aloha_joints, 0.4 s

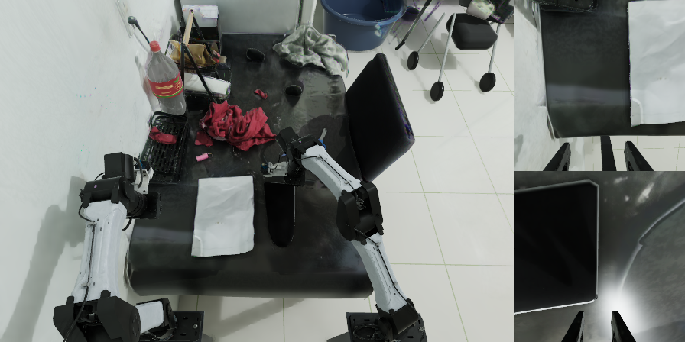R joints 28 145 132 -68 4 -57, 469 -69 43, 16 2 -99, 98 -10 16, 25. L joints 11 76 74 -71 4 10, 274 349 209, 30 -1 -95, -1 -100 1, 49. Camera -88 39 976, 54 2 -84, 1 -100 -1
[0.188, 1.333, 1.298, -1.238, 0.070, 0.178, 0.52, 0.496, 2.534, 2.300, -1.180, 0.062, -0.990, 0.27]

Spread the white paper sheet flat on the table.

[0.188, 1.333, 1.298, -1.238, 0.070, 0.178, 0.53, 0.468, 2.244, 2.139, -1.260, 0.087, -0.849, 0.43]
